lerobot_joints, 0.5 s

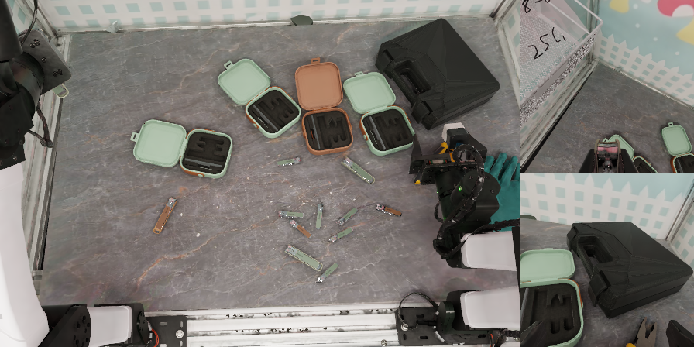R joints -1 86 10 67 2 -10, 353 -317 103, 98 -6 -19, -2 -98 18, 91. L joints 0 85 120 -72 -18 -22, 344 354 422, 76 31 -58, 46 -88 13, 18. Camera -20 47 880, 37 1 -93, -3 -100 -2
{"right_j1.pos": -0.5, "right_j2.pos": 86.4, "right_j3.pos": 9.7, "right_j4.pos": 67.1, "right_j5.pos": 2.1, "right_j6.pos": -9.9, "right_grip.pos": 100, "left_j1.pos": 0.0, "left_j2.pos": 84.8, "left_j3.pos": 119.7, "left_j4.pos": -72.5, "left_j5.pos": -17.5, "left_j6.pos": -22.5, "left_grip.pos": 19}

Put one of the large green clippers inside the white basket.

{"right_j1.pos": -0.5, "right_j2.pos": 86.4, "right_j3.pos": 9.7, "right_j4.pos": 67.1, "right_j5.pos": 2.1, "right_j6.pos": -9.9, "right_grip.pos": 100, "left_j1.pos": 13.2, "left_j2.pos": 87.6, "left_j3.pos": 131.5, "left_j4.pos": -69.3, "left_j5.pos": -19.8, "left_j6.pos": -6.3, "left_grip.pos": 4}
